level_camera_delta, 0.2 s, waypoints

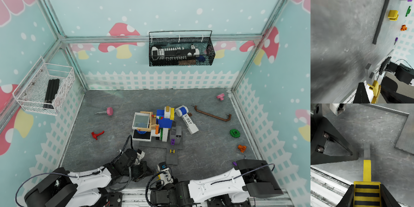R 35 831 193, -29 78 55, 93 11 35, 40. L -14 854 239, 79 60 8, 58 -79 17, 0. Camera 892, 0 77 63, 100 0 0

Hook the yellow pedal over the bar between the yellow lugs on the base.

R554474551487536487460 L505483526507486494500
